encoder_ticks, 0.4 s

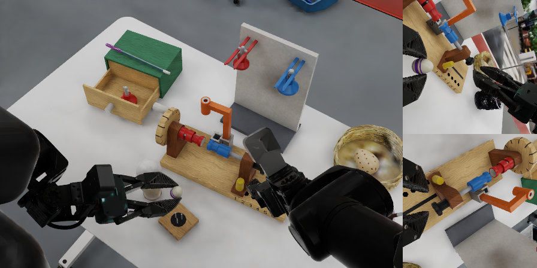R joints -112 -50 143 -111 -72 9 -7, 499 -138 126, 47 47 -75, 86 -44 27, 30. L joints -56 51 -110 -129 48 8 55, 362 -7 120, 76 -50 -41, -62 -75 -23, 24. Camera 18 -325 967, 47 34 -81, 59 -81 0
772,1480,3679,785,1234,2155,1973,30,1407,2628,800,581,2597,2140,2670,24

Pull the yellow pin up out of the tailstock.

794,1529,3583,764,966,2278,1834,30,1573,2571,786,778,2407,1830,2710,18
